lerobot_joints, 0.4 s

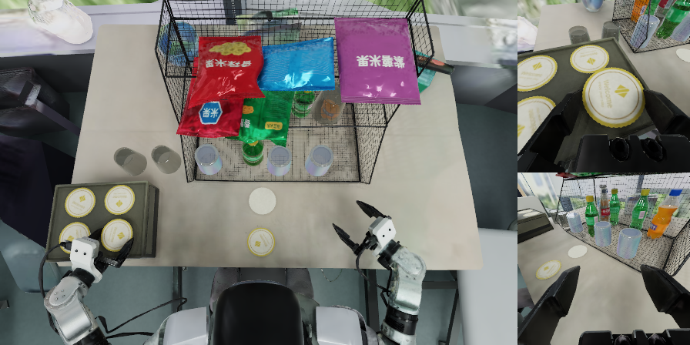R joints 21 -38 -39 -27 37 28 61, 216 -221 118, 72 62 -32, 64 -77 -5, 81. L joints 35 53 56 -6 -41 28 -59, 182 356 110, 78 -28 -56, -31 -95 3, 78. Camera 136 -3 843, 26 0 -96, -3 -100 -1
{"right_j1.pos": 21.0, "right_j2.pos": -38.0, "right_j3.pos": -39.0, "right_j4.pos": -26.6, "right_j5.pos": 37.4, "right_j6.pos": 27.8, "right_j7.pos": 60.7, "right_grip.pos": 99, "left_j1.pos": 35.2, "left_j2.pos": 52.8, "left_j3.pos": 55.8, "left_j4.pos": -6.2, "left_j5.pos": -40.6, "left_j6.pos": 28.2, "left_j7.pos": -59.0, "left_grip.pos": 95}

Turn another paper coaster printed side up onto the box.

{"right_j1.pos": 21.9, "right_j2.pos": -37.9, "right_j3.pos": -39.8, "right_j4.pos": -26.4, "right_j5.pos": 35.6, "right_j6.pos": 26.2, "right_j7.pos": 60.4, "right_grip.pos": 100, "left_j1.pos": 35.5, "left_j2.pos": 53.7, "left_j3.pos": 56.6, "left_j4.pos": -4.2, "left_j5.pos": -39.6, "left_j6.pos": 27.8, "left_j7.pos": -59.0, "left_grip.pos": 80}
